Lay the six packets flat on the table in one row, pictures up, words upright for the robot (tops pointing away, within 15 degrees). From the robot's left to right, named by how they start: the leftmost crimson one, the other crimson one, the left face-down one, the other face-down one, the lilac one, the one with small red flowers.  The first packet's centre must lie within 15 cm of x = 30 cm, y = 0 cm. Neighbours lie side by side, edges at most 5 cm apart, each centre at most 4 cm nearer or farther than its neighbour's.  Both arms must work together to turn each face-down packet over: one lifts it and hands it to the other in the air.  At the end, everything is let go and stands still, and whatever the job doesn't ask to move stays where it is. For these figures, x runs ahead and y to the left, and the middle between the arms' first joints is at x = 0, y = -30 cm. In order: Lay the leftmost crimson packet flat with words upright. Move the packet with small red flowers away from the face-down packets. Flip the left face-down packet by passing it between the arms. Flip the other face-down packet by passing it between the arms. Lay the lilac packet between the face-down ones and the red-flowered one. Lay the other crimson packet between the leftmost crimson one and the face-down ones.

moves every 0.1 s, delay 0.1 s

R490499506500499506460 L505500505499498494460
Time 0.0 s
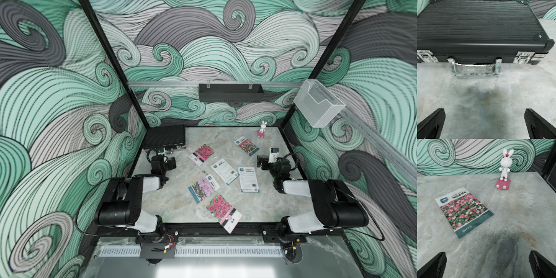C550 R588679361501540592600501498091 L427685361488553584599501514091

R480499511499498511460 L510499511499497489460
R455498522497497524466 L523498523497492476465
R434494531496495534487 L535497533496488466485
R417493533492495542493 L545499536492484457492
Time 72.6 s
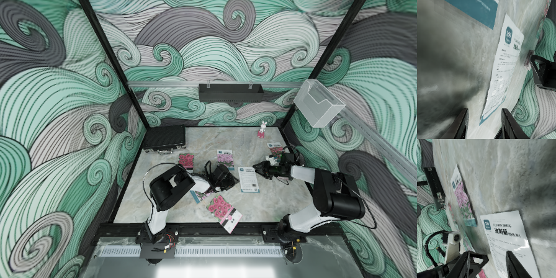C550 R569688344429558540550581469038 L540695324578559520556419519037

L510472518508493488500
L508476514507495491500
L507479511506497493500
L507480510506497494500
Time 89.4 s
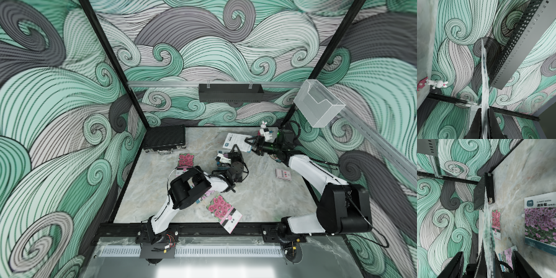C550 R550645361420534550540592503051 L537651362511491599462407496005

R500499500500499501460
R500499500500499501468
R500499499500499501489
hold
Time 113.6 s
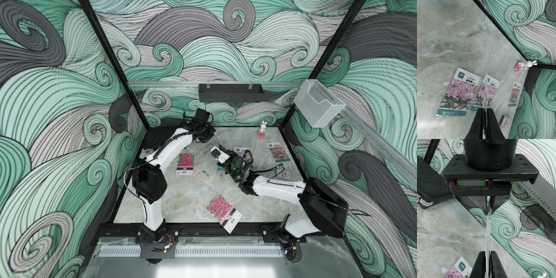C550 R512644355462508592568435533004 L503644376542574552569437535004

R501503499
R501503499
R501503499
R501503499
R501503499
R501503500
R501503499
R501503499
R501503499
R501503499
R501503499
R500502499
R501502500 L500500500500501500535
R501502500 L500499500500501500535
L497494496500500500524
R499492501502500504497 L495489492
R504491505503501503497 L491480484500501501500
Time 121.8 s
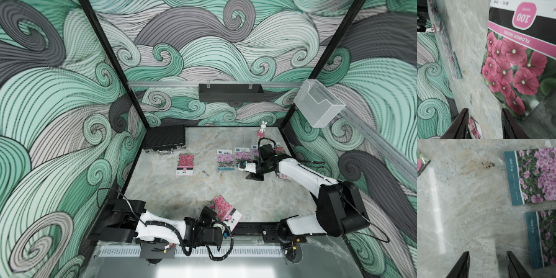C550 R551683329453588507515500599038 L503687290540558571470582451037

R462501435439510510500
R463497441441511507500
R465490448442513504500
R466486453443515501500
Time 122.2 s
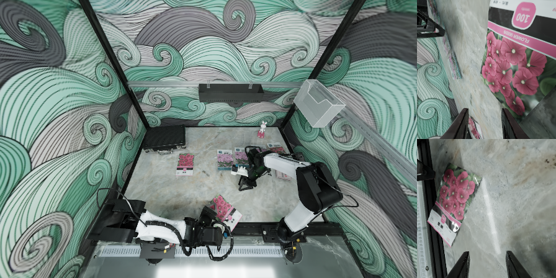C550 R539687312446576464520554582038 L503687290540558571470582451037

R471488461449514499500
R475491467454513497500
R483493477467510498500
R489494485477508499500
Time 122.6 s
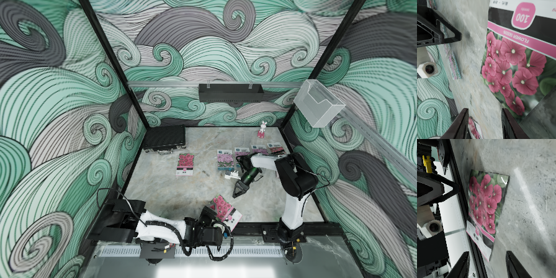C550 R531690302442555440529583548038 L503687290540558571470582450037

R494490492485505500500
R497489494489504500500
R498490494491503500500
R499490494492502500500
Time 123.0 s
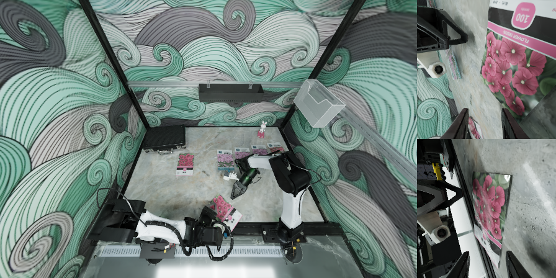C550 R529690301440550437532587538038 L503687290540558571470582450037

R499490494493502500500
R499490494493501500500
R500491494494501500500
R500493495495500500500
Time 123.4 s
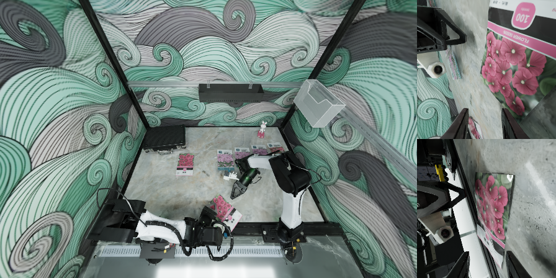C550 R529689301439548437532588535038 L503687290540558571470582450037

R500496496497500500500
R500498498
hold
hold
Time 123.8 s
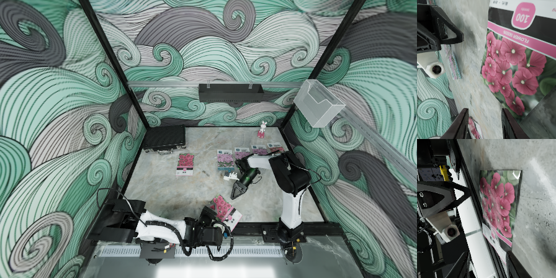C550 R529687299439545435533589531038 L503687290540558571470582450037

hold
hold
R500505500 L500504499
R499509499 L501508497
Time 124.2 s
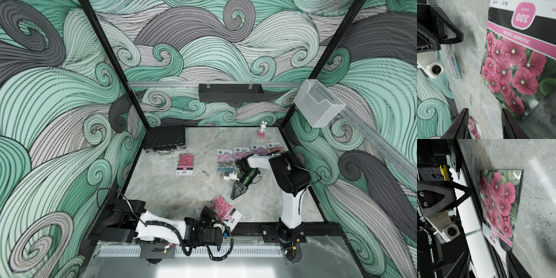C550 R529687299439545435533589531038 L503687290540558571470582450037

R498516498 L502515496
R497522497501499500500 L503521494
R498524497502499500500 L502522495500500501500
R499524497503499499500 L501518496499500500500
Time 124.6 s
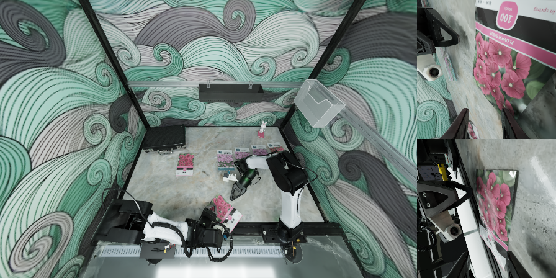C550 R528691299440545434532589532038 L503692289539559571467581451037

R500518499503499499500 L501512498
R501514500503499499500 L501508498499500499500
R502510501 L501506498
R502508500 L500506498
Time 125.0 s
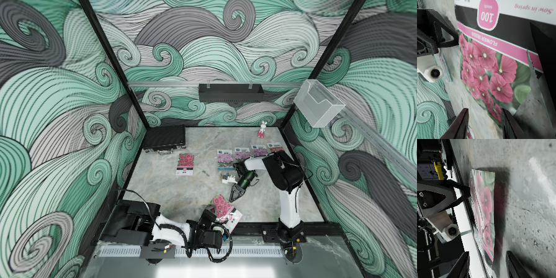C550 R528695298440545434531589533038 L503695289539559571467580451037

R502507500 L500506498
R502506500 L500506498
R502506500 L499506498
R502506500 L499506498
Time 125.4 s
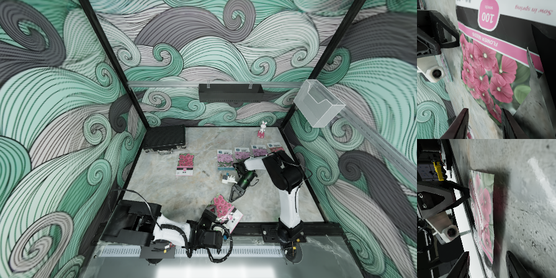C550 R528695298440546434531589533038 L503695289539558571468581451037

R502506500 L498505498
R502506500 L498505498
R502506500 L497505498498501502500
R502506500 L497505498498501502500
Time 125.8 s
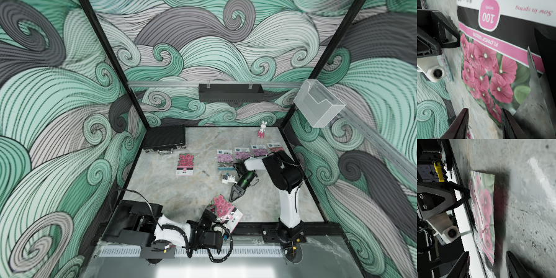C550 R527695298440545434531589533038 L503695289539558572469582451037

R503506500502499498500 L497505498498501502500
R502505500502499498500 L497505498498501502500
R503505500503499499500 L498505498498501502500
R503505500503499499500 L498505498498501502500
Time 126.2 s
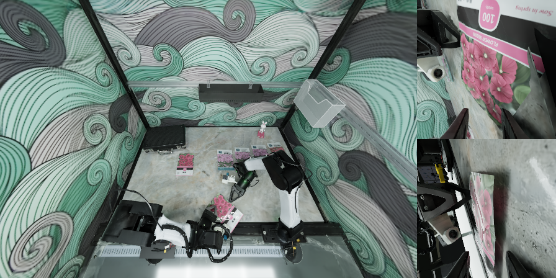C550 R527695298439545435532590531038 L503695289539558572469582451037

R503505501503498499500 L498505498498501502500
R503505501503498498500 L498505498498501502500
R503505501504498498500 L498505498498501502500
R501504500503498498500 L498505498498501502500
R499503498502498499500 L498505498498501502500
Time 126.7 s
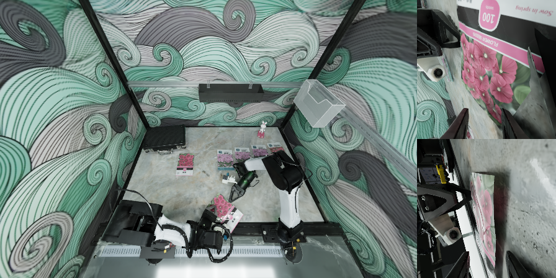C550 R527695298438544435532590531038 L503695289539558572469582451037

R494501493 L498505498498501502500
R490500488502499500500 L498505498498501502500
R485498484 L498505498498501502500
R483496483 L498505498498501502500
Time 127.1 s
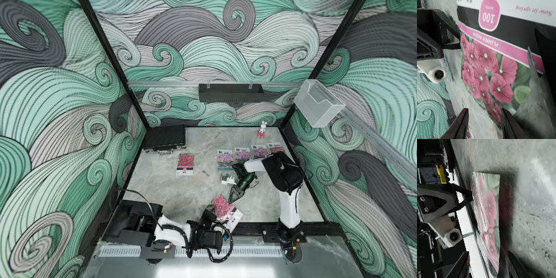C550 R525695295438544435532590531038 L503695289539558572469582451037

R484494487 L498505498498501502500
R485492489 L498505498498501502500
R489492493 L498504498
R490491494 L498502498
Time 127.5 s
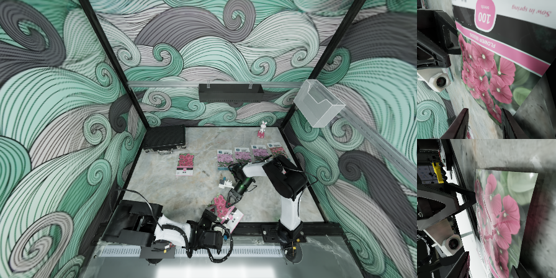C550 R522695291440547435533588533038 L503695289540558572470582451037

R492491496 L499497499499501502500
R493491496 L499491500499500501500
R493491496499499503500 L500488500
R494491497499499503500 L501484501501500500500
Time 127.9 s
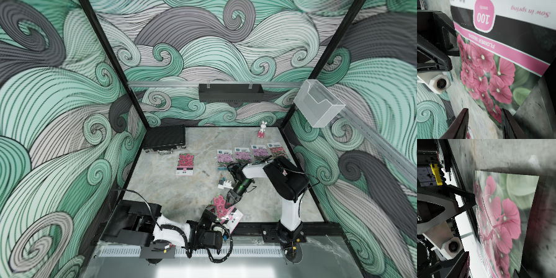C550 R521695290440548435535588533038 L503695288539559570469581450037

R496491498499500503500 L503484503
R497491498 L504484504503498498500
R497491499 L505484505504498497500
R497492499 L506484505504498496500
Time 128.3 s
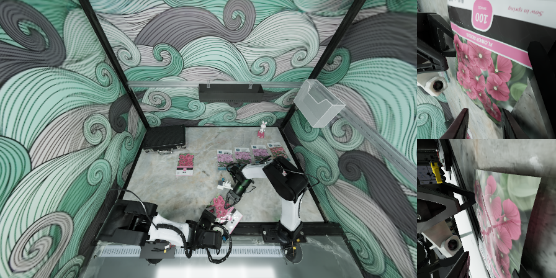C550 R520695290441548435534588534038 L502695287538562568465578448037

R498492499 L506484505504498496500
R498492499 L506484505504498495500
R498493500 L506484505504498495500
R499495500 L507485505504498495500
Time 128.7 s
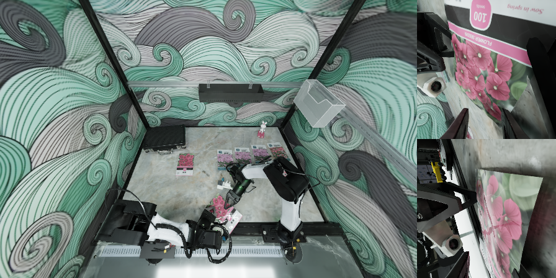C550 R520694290440547435533588534038 L502695287538563568464578448037

R500497500 L506487505504498496500
L504492504504498497500
L501496503503499499500
L501498502
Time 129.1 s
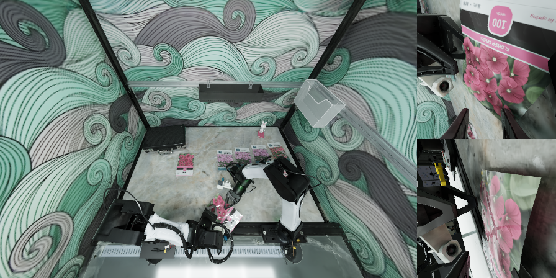C550 R520693289439546435532589532038 L503692288539559570468580450037

hold
hold
hold
hold
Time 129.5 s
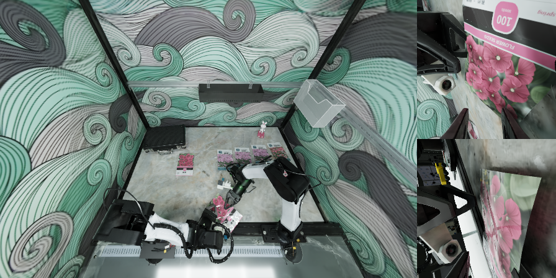C550 R520693289440545435532589532038 L503691289539558571468581451037

hold
hold
hold
hold
R500498500500500500462 L499495499
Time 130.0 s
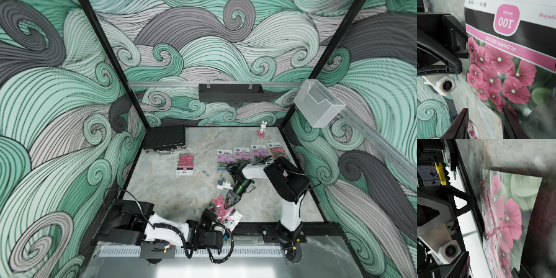C550 R520693289440545435532589532038 L503691288539558571469581451037

R500497500500500500462 L499489498
R500490500499500500483 L497472495499500500500
R499475496492502500500 L494457492
R498463500488504500500 L490450491500499499500
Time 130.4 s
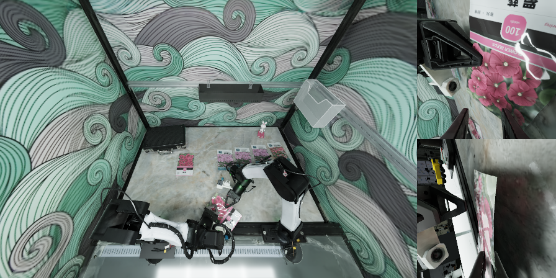C550 R519694290440547435528588538004 L505686288540558571469582451037

R497454505488504502500 L485453494
R491455523491509501500 L481474499501498505500
R486458537493512499500 L481488502501498507500
R479469556497518495499 L484499502501498507500
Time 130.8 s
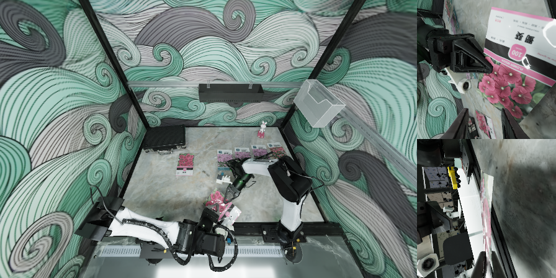C550 R517682295436541435528591530003 L505671285544556570473583451037

R475480570500523491499 L489501501500498505500
R473494579499527490499 L493499501
R472505587500530490499 L495499500
R473513593499532492499 L496499500
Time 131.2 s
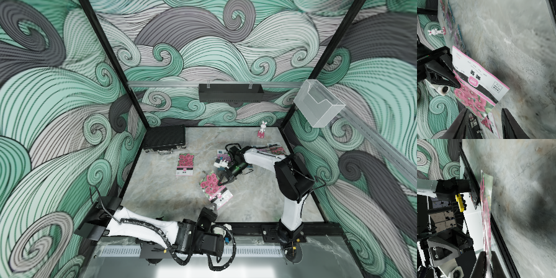C550 R510674313427544448535590527003 L502671285540558571470582451037

R474517597499534494499 L497499500
R476519599499535498499 L498498500
R477519602500535501499 L498498500
R480525592501531504499
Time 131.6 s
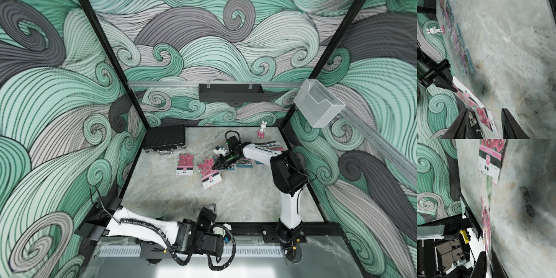C550 R502677341416548473547588510003 L502671285539558571469581450037

R484530581501527506499
R489532557502520505499
R492530540503514504499
R495519527505509503499
